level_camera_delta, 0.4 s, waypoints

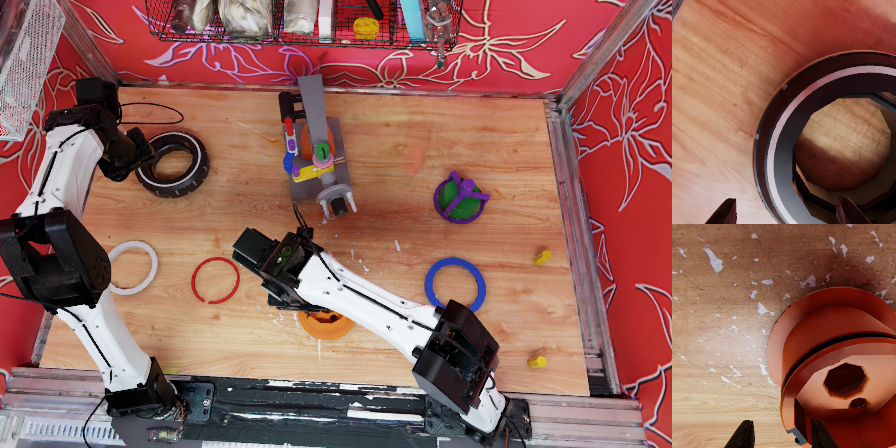R -68 797 171, -1 100 2, 100 2 -7, 32. L -436 796 467, -13 96 26, 84 -3 54, 52. Camera 890, -1 93 38, 100 1 0

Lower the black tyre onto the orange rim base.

R500500500500500500499 L496508491494499501501
